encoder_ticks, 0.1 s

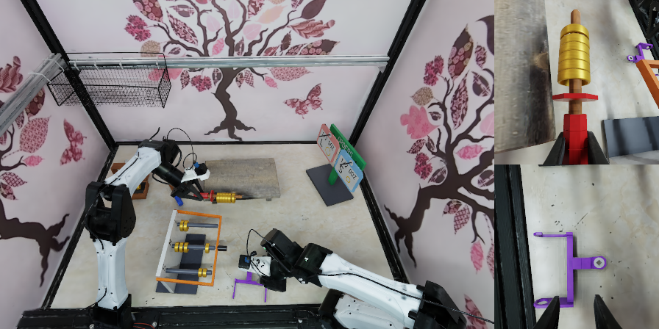R joints 52 58 32 -38 -13 -28, 113 -102 75, 9 48 -87, 99 -14 3, 34. L joints -12 126 110 -81 47 84, 370 101 133, -23 -70 -68, -97 13 20, 20. Camera -124 -51 889, 64 -2 -77, -2 -100 0
2640,2706,2410,1615,1898,1729,34,1910,3486,3301,1127,2587,3004,20

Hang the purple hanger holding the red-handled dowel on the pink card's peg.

2645,2714,2389,1598,1904,1725,34,1910,3486,3301,1127,2587,3004,0
